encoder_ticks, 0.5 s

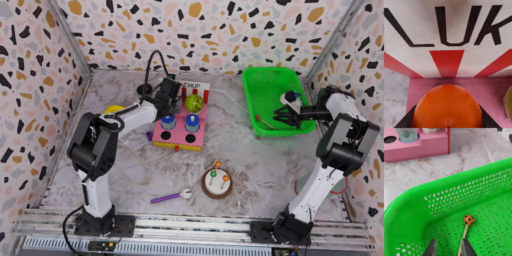R joints -22 125 99 -70 -56 -97, 424 -325 119, 26 79 -55, 95 -31 1, 26. L joints -28 113 80 -15 -16 -14, 479 110 105, 69 -5 -72, -9 -100 -2, 54. Camera -102 14 843, 53 0 -85, 4 -100 2
1800,3466,3175,1248,1413,949,26,1730,3334,2954,1872,1863,1885,54

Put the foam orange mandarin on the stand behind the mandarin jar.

1800,3466,3175,1248,1413,949,26,1736,3338,2960,1874,1869,1889,52
